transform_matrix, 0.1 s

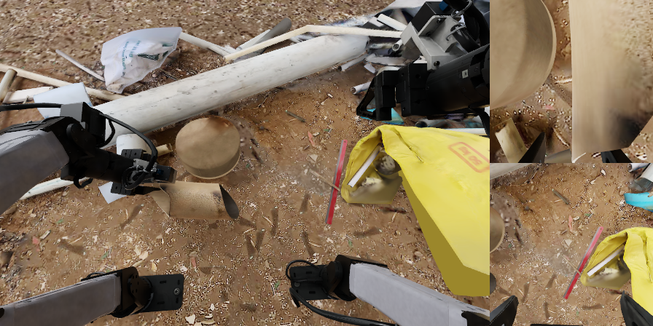R 272 -264 295, 44 2 -90, 3 -100 0, 92. L 255 196 65, 13 -42 -90, -97 16 -21, 47. Camera 57 0 548, 43 -6 -90, -5 -100 4
right matrix: 0.898 0.029 0.439 0.272 0.025 -1.000 0.015 -0.264 0.440 -0.003 -0.898 0.295; gripper: 0.092
left matrix: -0.229 -0.965 0.125 0.255 -0.894 0.158 -0.419 0.196 0.385 -0.208 -0.899 0.065; gripper: 0.047

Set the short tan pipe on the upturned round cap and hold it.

right matrix: 0.898 0.029 0.440 0.272 0.025 -1.000 0.015 -0.264 0.440 -0.003 -0.898 0.295
left matrix: -0.200 -0.973 0.118 0.255 -0.897 0.133 -0.422 0.191 0.394 -0.191 -0.899 0.056; gripper: 0.045
